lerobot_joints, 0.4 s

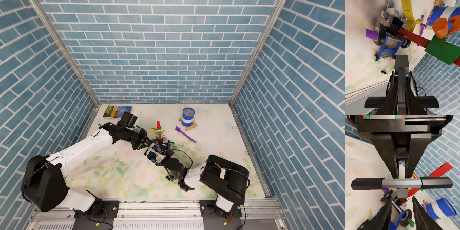R joints 60 100 26 67 26 -36, 271 18 131, 82 55 -11, 50 -61 62, 40. L joints -27 90 67 -40 35 -68, 280 49 155, 7 -69 -72, 50 -61 62, 12. Camera -53 -58 801, 64 -1 -77, -1 -100 1
{"right_j1.pos": 60.3, "right_j2.pos": 100.1, "right_j3.pos": 26.2, "right_j4.pos": 66.8, "right_j5.pos": 26.2, "right_j6.pos": -35.7, "right_grip.pos": 44, "left_j1.pos": -27.2, "left_j2.pos": 90.3, "left_j3.pos": 67.4, "left_j4.pos": -40.0, "left_j5.pos": 35.5, "left_j6.pos": -67.7, "left_grip.pos": 13}

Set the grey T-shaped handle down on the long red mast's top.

{"right_j1.pos": 58.5, "right_j2.pos": 103.9, "right_j3.pos": 31.1, "right_j4.pos": 66.0, "right_j5.pos": 24.0, "right_j6.pos": -36.3, "right_grip.pos": 45, "left_j1.pos": -27.2, "left_j2.pos": 90.3, "left_j3.pos": 67.4, "left_j4.pos": -40.0, "left_j5.pos": 35.5, "left_j6.pos": -67.7, "left_grip.pos": 0}
